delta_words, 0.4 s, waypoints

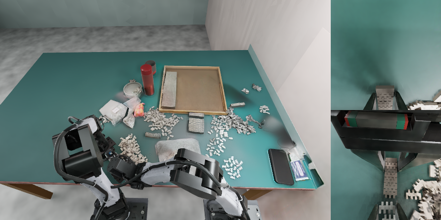R -253 784 290, -59 65 48, 64 1 77, 18. L -299 795 338, 12 98 -13, 68 1 73, 20. Camera 809, -3 78 62, 100 3 0

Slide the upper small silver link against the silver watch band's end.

R right 2 down 4 away 5 tipaway 1 cw 1 close 5 L close 4
